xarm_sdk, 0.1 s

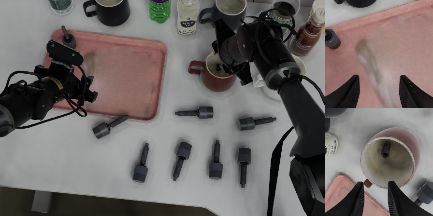R 448 -111 140, 29 18 -94, -76 -55 -34, 24. L 383 208 98, 61 -18 -77, -34 -94 -5, 44. Camera 21 -26 950, 34 4 -94, 12 -99 0
right.set_servo_cartesian([447.7, -111.0, 140.0, -160.0, -1.4, -55.0])
right.set_gripper_position(208)
left.set_servo_cartesian([382.6, 208.1, 97.9, -176.3, -39.1, -21.9])
left.set_gripper_position(372)

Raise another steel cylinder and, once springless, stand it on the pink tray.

right.set_servo_cartesian([397.9, -73.7, 190.7, -155.1, 15.1, -56.1])
right.set_gripper_position(250)
left.set_servo_cartesian([332.2, 175.3, 93.7, -177.2, -19.6, -35.5])
left.set_gripper_position(369)
